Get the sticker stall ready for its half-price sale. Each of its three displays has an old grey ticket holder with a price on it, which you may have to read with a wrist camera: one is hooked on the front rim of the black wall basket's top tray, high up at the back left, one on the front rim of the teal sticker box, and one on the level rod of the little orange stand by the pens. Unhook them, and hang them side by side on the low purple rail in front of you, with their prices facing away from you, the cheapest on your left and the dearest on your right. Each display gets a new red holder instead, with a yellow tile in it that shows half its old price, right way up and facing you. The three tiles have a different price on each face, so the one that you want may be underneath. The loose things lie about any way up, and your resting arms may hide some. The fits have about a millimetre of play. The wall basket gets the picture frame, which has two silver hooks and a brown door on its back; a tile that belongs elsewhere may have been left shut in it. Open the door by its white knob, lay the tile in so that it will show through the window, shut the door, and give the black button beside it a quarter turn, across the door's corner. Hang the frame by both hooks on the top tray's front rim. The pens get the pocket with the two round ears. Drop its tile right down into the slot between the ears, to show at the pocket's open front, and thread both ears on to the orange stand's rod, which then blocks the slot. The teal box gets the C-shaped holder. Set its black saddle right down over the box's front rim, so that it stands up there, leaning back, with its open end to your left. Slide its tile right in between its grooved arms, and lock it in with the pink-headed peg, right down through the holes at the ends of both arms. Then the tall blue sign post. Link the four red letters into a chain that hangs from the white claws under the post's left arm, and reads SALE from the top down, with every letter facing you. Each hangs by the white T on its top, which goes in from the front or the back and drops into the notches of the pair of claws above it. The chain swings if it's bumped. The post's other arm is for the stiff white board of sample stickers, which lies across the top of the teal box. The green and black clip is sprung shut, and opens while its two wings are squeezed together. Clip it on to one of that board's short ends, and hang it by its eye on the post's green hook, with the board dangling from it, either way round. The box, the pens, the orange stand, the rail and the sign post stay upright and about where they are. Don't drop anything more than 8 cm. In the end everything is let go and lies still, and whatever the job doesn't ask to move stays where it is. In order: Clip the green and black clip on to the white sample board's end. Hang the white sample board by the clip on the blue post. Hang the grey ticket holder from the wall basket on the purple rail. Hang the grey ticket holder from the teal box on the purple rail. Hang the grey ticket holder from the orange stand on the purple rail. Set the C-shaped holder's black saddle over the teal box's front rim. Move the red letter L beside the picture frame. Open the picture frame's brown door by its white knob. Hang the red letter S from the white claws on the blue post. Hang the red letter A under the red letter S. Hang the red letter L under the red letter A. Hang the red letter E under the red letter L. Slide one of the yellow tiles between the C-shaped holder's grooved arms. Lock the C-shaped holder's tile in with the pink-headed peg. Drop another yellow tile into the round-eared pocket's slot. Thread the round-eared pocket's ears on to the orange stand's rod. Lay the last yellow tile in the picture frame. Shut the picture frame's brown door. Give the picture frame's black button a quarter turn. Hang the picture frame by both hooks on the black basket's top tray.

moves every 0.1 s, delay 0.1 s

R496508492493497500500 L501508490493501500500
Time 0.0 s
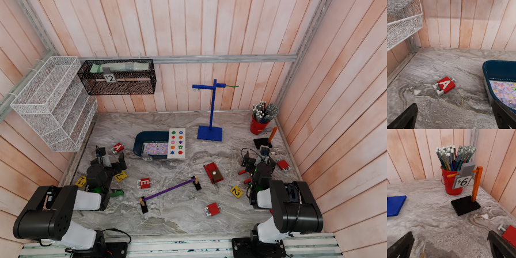C551 R578697370524521595596505474091 L407694371489522597599497512091

R491515483485495501500 L503515481485503500500
R488508472482493501500 L504510467481504500500
R486503463480492501500 L504504459479505500500
R485506458477492501500 L504507452476505501500
R483513455473491501500 L505512450474506501500
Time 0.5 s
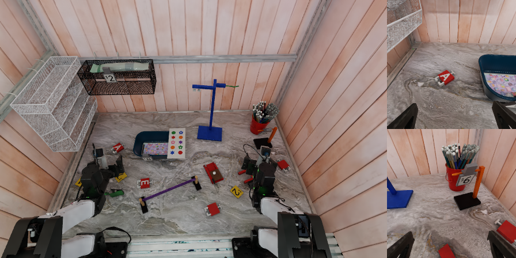C551 R576692363519528594598503479091 L408690363491531595599498511091

R482515455471490501500 L506514450472506501500
R482511455471489501500 L506507452474506501500
R482501451472489501500 L505496448475506501500
R482493447473490501500 L505489442475506501500
R484490446475491501500 L504488442475505500500
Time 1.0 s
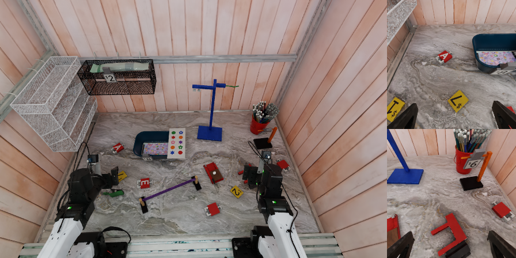C551 R571686349509549587599500489091 L409685347495550586600501506091

R485493447476491500500 L505491443476505500500
R487499452477493500500 L505498448477505500500
R487501453477493501500 L505501448476505500500
R488496455479493501500 L505496450479505500500
R490491458482494501500 L505491453482505500500
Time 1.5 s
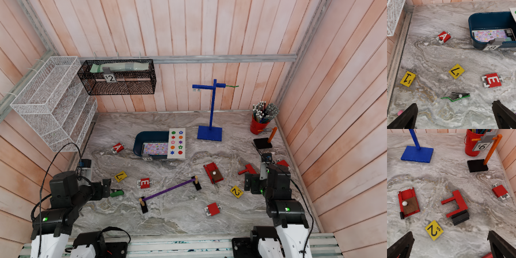C551 R566678333502566575600500498091 L409677330497567574600503502091

R491495468486495500500 L506495464487504499500
R492499472487496500500 L506497468488504499500
R494501476488497500500 L506497472489504499500
R496497478490499500500 L505492475491503499500
R498494482492500500500 L505492479493503499500
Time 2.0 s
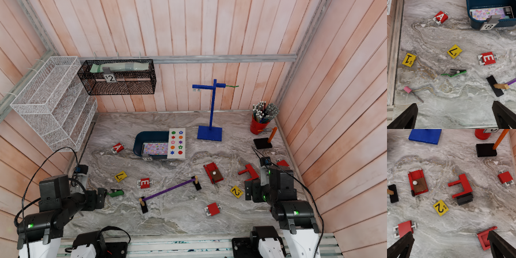C551 R563675322497577564600500505091 L410674318498578563600503499091

R499495484493500500500 L505495482493503499500
R500496486494501500500 L504497484494503499500
R500497488494501500500 L504496486495503499500
R499496488495500500500 L504495487495502499500
R500496489495501500500 L504494488495503499500
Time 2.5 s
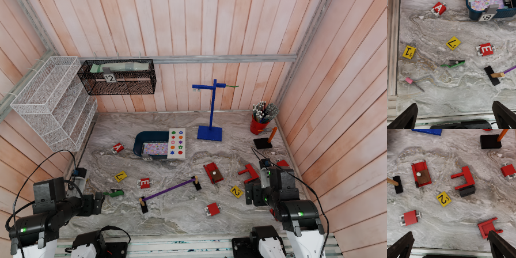C551 R562673318495580559600501506091 L410673313499581558600503498091

R500496491496501500500 L504494490496503498500
R501497493 L503496493497502498500
R501498496 L504498495498502498500
R502499497 L505498497499503499500
R502498498 L505497498
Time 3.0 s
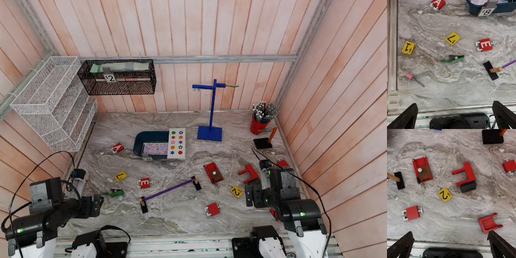C551 R561672316495582557600502506091 L410672311499583555600503497091

R502498498 L504497498
R501498499 L503497498
L501498499
hold
hold
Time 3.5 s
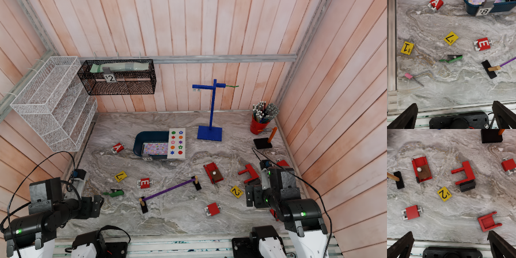C551 R562672316496583556600501505091 L411672310501583555600502496091

hold
hold
hold
R496498505504492496481 L497502501499492498462
R492497510508486493481 L493505501498485497462
R486499516512482490490 L492510505496478495480
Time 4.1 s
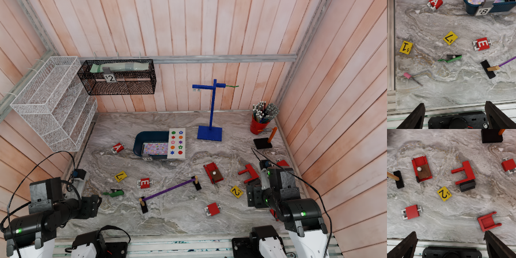C551 R561672316495583556600500508078 L412672310501584555600501497064

R484503520515481488500 L490515508495472495500
R482507521516482488500 L490520512494469494500
R483506524518484488500 L489523513494466493500
R483503525519484489500 L489523513494465493500
R481502526520483489500 L491522512495466493500
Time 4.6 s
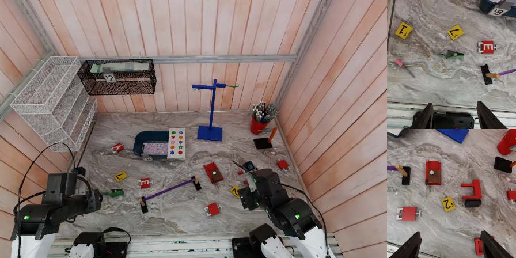C551 R553675321488575565593484535073 L412677312496588547597492522054

R480501526521483490500 L494521512495468493500
R478501525521481490500 L494521512495469494500
R477500524521481490500 L493521512495470494500
R475498524521480490500 L493522511495470495500
R474498524522479491500 L493522510495471495500
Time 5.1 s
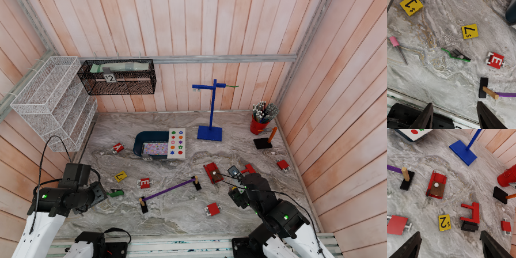C551 R546679328481564574579465551073 L411684317492593536583487554054

R475497524522479491500 L493522510495471496500
R473497523522478492500 L494522510494472496500
R470495522522477492500 L494522509494472496500
R470495521522476492500 L494522508494472496500
R470496521522477492500 L494522507494472496500
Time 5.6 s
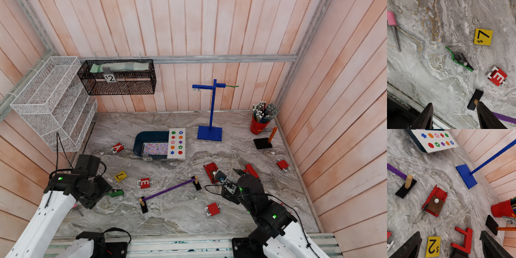C551 R537682335469552580559445559073 L411692322491597523562487577054

R471495521523477493500 L494522507494472495500
R470494520524477493500 L495522506493472495500
R471492519524477493500 L496522506493473494500
R471490518525476493500 L497520507493473495500
R473490518526477493500 L496518508494474495500
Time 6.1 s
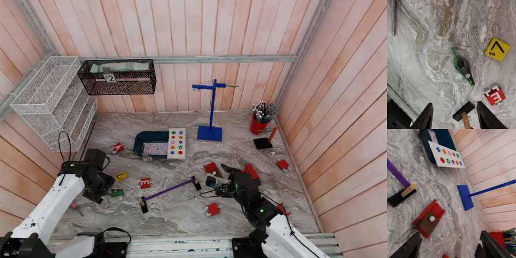C551 R528686342455542578535428559073 L410700326493599511535492593054

R473490517526477493500 L496517509494474495500
R473491515526477492500 L496516511495474495500
R474490514526477492500 L496516511495475496500
R476491513526477492500 L496516511495476496500
R477492512525477492500 L495516511495477496500
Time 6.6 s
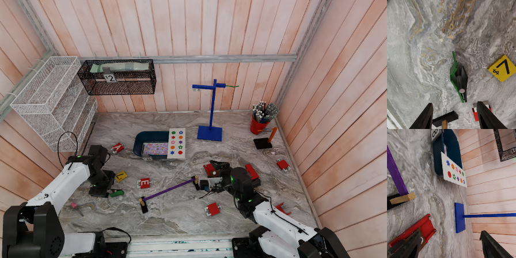C551 R519691350439535571508414550073 L410708331499600501504499600054

R477494512524477492500 L495511506496483498500
R477494512524476492500 L496505501497489499500
R476492513524476492500 L497501496498494501500
R476490514525477492500 L497500495498496501500
R477492514523478492500 L496501493497497501500
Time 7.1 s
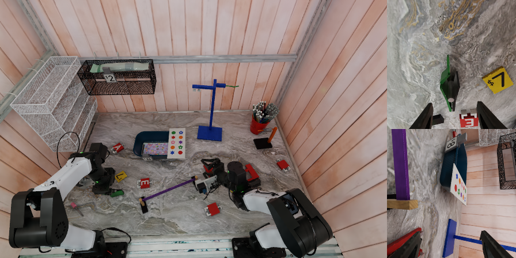C551 R513697355428533561488407536073 L409710334502600500493500600054

R480496514521479492500 L496501493497497502500
R483497517519482493500 L497501493497497502500
R484498518518484494500 L498501493497498501500
R489496511514488496500 L498501494497499502500
R489496508511490497500 L498501495
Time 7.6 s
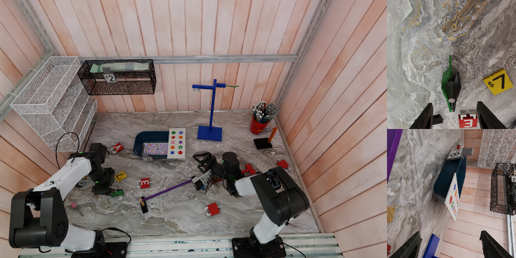C551 R505698363420530551474405514073 L409710334502600500489501599054

R489496506509492498500 L498501497
R488499508508493499500 L499501498
R490501506506495499500
R491501503504496499500
R490499501504496500500
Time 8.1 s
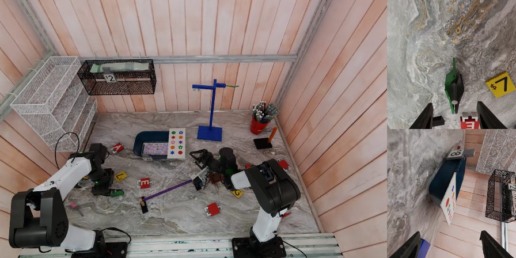C551 R502698368418529549470405506073 L408710333500600498489502599054

R490499502503497500500
R491502502502497500500
R492502503502498500500
R494501502
R497501500
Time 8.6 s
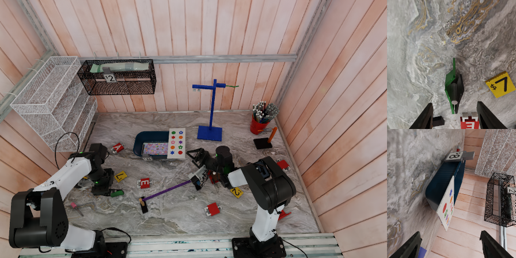C551 R498699369416528547470405504073 L408710333500600498489502599054

hold
hold
hold
L501505500
L501510500
L501516500
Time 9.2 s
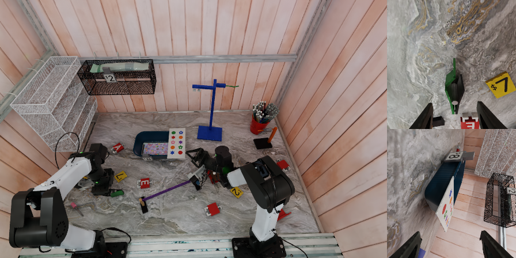C551 R498698370416528547470405503073 L408711333500600497489503599054

L501519501
R500501498 L501517504
R500502498 L501514506503500499500
R500502498 L501510506504500499500
R500502498 L501509505504500499500
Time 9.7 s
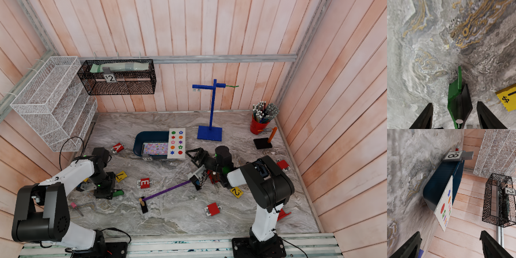C551 R497698370416527548470405501073 L408717331501600496489504599054

R500502498 L502509504
R500502498 L502509505
R500502498 L502510504
L501508504
L501505503
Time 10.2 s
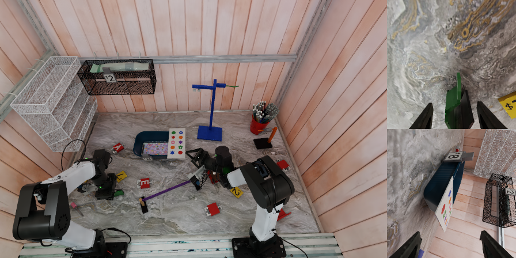C551 R497698369416527547470405501073 L408720332500600497489503599054

L502502504
L502501503
L502501502
L502501501
L502501500
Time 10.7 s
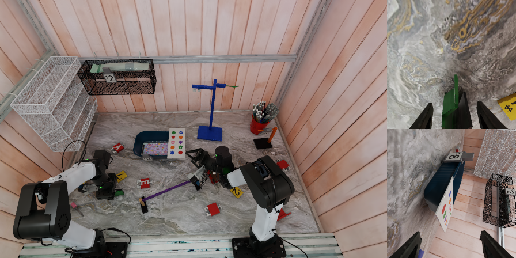C551 R497698369416527547470405502073 L408721333501600499489501599054

hold
hold
hold
hold
L500500500500500501460
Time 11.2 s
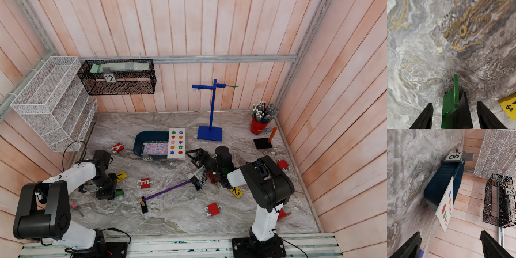C551 R497698369416527547470405502073 L409721333501600499489501599054

L500500500499500501460
L500500500500500501473
L499500500499500501492
L499500500499500501493
L499500500500500501493
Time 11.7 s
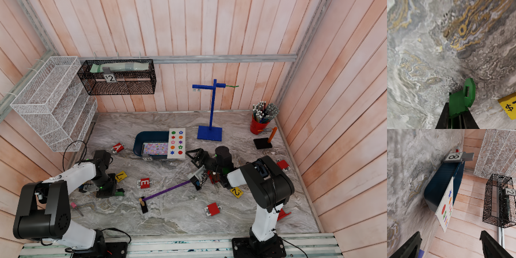C551 R497698369416527547470405502073 L409721333501600499489501599014

L499500500500500500493
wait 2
L499482500
L498465500
L498466501
L499473501
L499487496
L499493496
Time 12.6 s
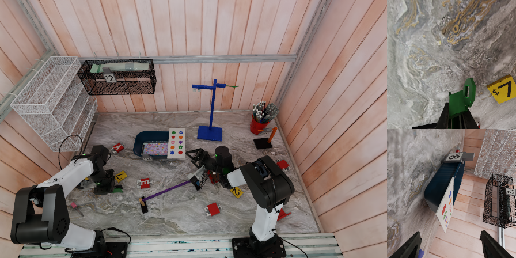C551 R497698369416527547470405502073 L409714333501600498489502599014

L499493499
L499493501
L500493502
L500494503
L500496503
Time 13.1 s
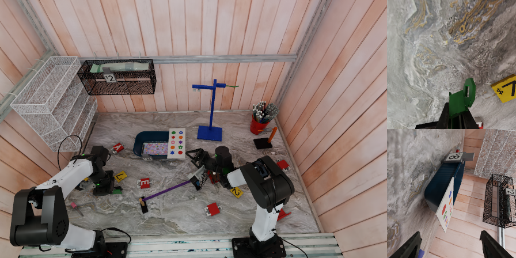C551 R497698369416527547470405502073 L409713332501600498489503599014

L500498502
L500500501
L500500501
hold
R498500501
R496500503501500501500
R489501506
R485501509
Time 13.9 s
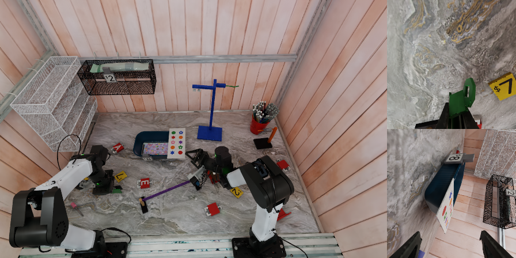C551 R497699369416528546470405502073 L409713332501600498490502599014

R486495511503501501500
R488491514504502502500
R490491515504503502500
R489493515503503501500
R491493513503503501500
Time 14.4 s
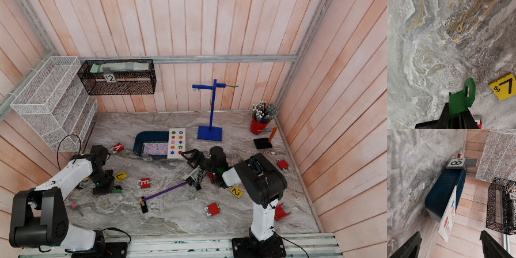C551 R492702370415529545469405503073 L409713332501600498490502599014

R493492513503502501500
R494495513503502501500
R493497513502502501500
R492498512502502501500
R493496511502502501500
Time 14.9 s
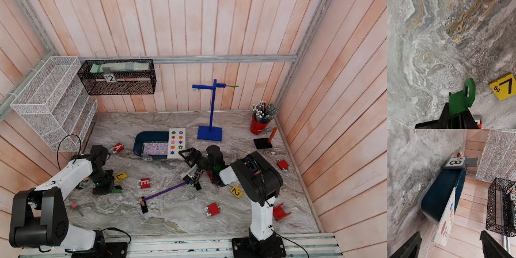C551 R489702372415528545469405502073 L409713333501600499490502599014

R496494510503502501500
R498493509503503501500
R499493508503502501500
R498493508503502501500
R499493508503502502500
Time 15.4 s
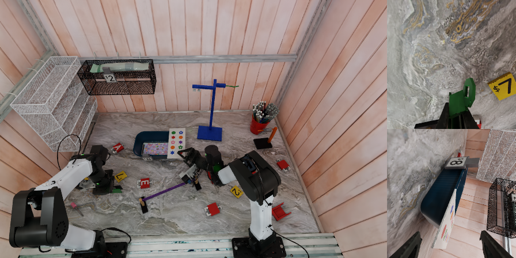C551 R488702373416528545469405502073 L409713333501600499490501599014

R499493507502502501500
R499495505
R499496503
R500498501
hold
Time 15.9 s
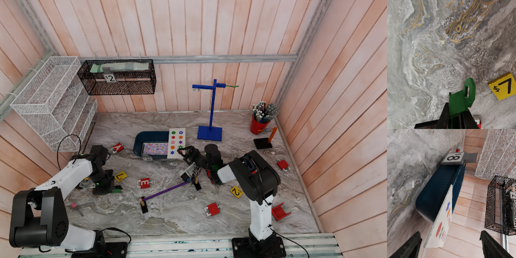C551 R487701374416527547470405501073 L409713333501600499490501599014

hold
R500500499500500500460
R500499499500500500460
R500499499500500500460
R500499499500500500466
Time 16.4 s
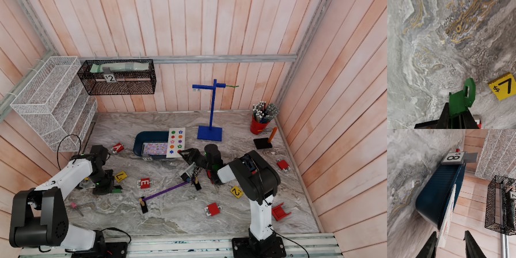C551 R487701374416527547470405501024 L409713333501600499490501599014

R500500499500500500476
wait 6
R502498500
R502495501
R502487501
R502478501
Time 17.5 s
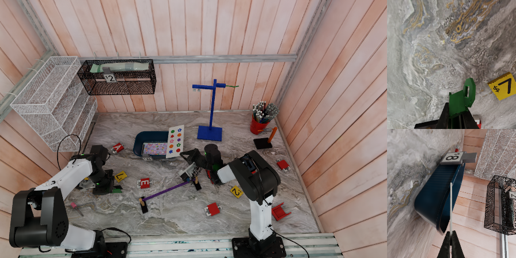C551 R487700374416527547470405501002 L409713333501600499490501599014

R502471501
R501465503
R500472504
R500481504
R501490504
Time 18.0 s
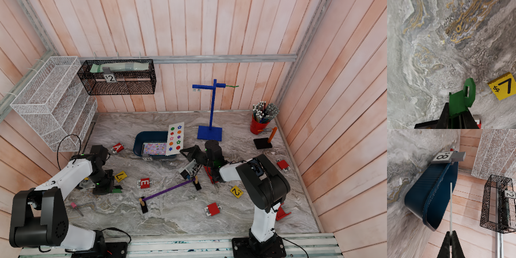C551 R488693374416528547470405502002 L409713333501600499490501599014

R501492504
R500490504503500501498
R500488505503500502498
R500488505503500502498
R500489504503500502498
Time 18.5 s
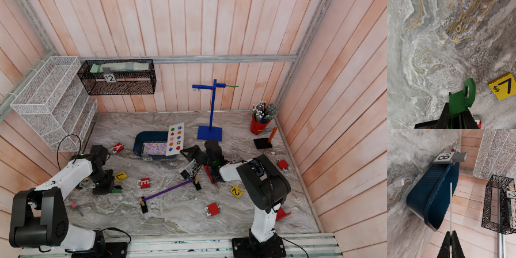C551 R487693374416529547469405503002 L409713333501600499490501599014

R499492501
R499495500
R499497500
hold
R499498500
hold
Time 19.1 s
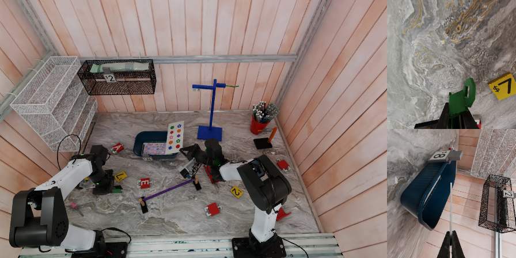C551 R487691374416527547470405502002 L409713333501600499490501599014

hold
hold
hold
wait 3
R505494499496503504498 L504498504502507498490
R510486499493506508498 L509497507506515496490
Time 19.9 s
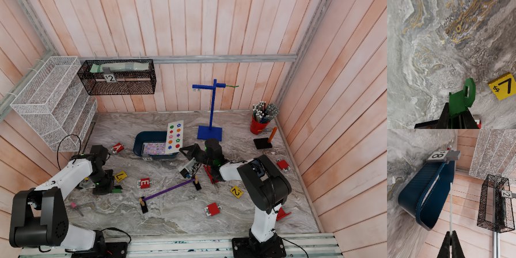C551 R487691374416526547471404501002 L409713333502600499490501599014

R520478492491508510498 L514493507509520495490
R529475485489508511498 L517491506511522495490
R527483484489507508498 L516492502509519495490
R527487482487506508498 L517495498508520496490
R527493479484506507498 L517496496508521496490
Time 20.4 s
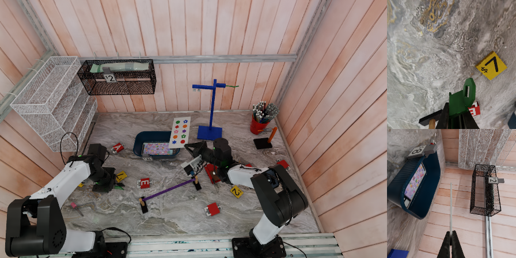C551 R494678371417517552484402507002 L413709336507599509509490599014

R526501479483505505498 L516497496507519496490
R526497479483505506498 L517495497509519496490
R527497478482505507498 L518495498509521496490
R524503480482505505498 L516497497508519497490
R525501479482505506498 L517495498509520497490
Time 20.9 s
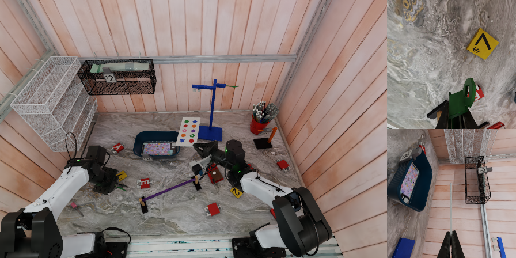C551 R504667364418513556496402517002 L417706336514598517529480594014

R526501478481505506498 L517495498510520497490
R524506480481504505498 L516496498509519497490
R515512486484502502498 L518494499511520497490
R505522492486501500498 L520494499513523497490
R501528497487500498498 L523492498515525497490
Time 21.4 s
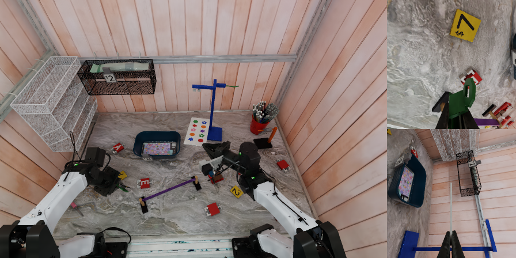C551 R513659358420512559506404527002 L423702335522594525549467581014

R501525499489501498498 L523490499516526497490
R502522499491501498498 L524490501517526497490
R501520499492501499498 L523490501517526497490
R501518500493501499498 L524490501518526497490
R501514500495501499498 L524489501519526498490
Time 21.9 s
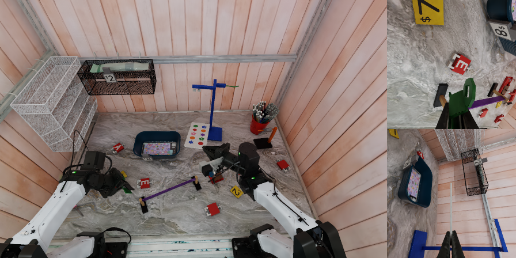C551 R513663357420516558505406534002 L430697335533588533567453557014

R501507501 L524489502520526498490
L524488502520526498490
L523488502520526498490
L524487502521526498490
L524487502522526498490
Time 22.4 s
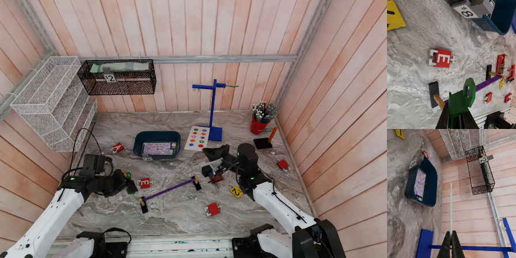C551 R513665357420519558505407536002 L436693335544581539578444529014

L524486502523525498490
L524486502524525498490
L524485502524525498490
L524484502525524498490
L524484503525524498490
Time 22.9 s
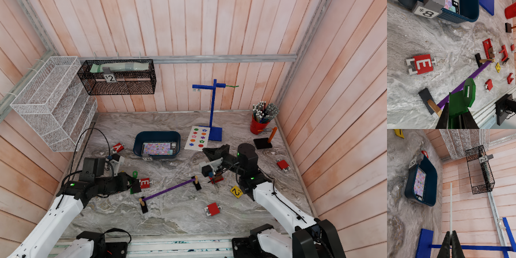C551 R513665357421519558505407536002 L443689334555572542581441495014

L524484502525523499490
L524484502525522499490
L523484502525521498490
L521485502524520498490
L516487503519515498490
